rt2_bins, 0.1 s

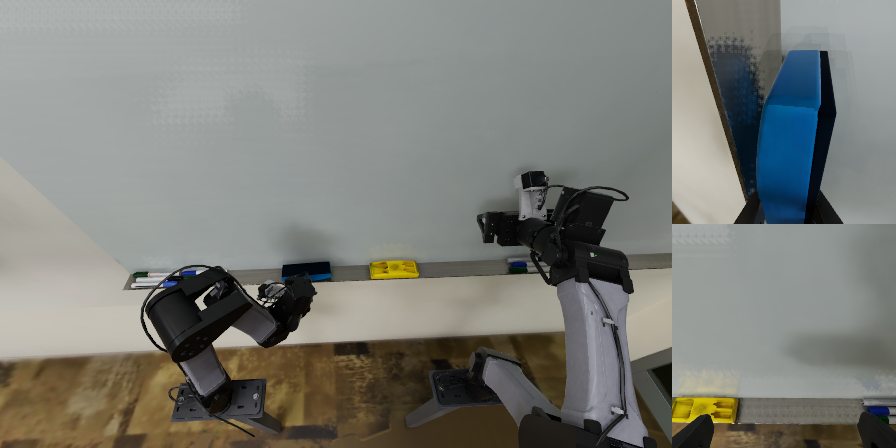R 281 -355 316, 84 1 -54, 1 -100 0, 92. L 302 113 35, 87 -16 -47, 47 0 88, 28. Camera -127 35 811, 63 -3 -77, -4 -100 0

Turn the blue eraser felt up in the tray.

0 128 128 128 128 128 128 0 128 129 127 128 129 129 196
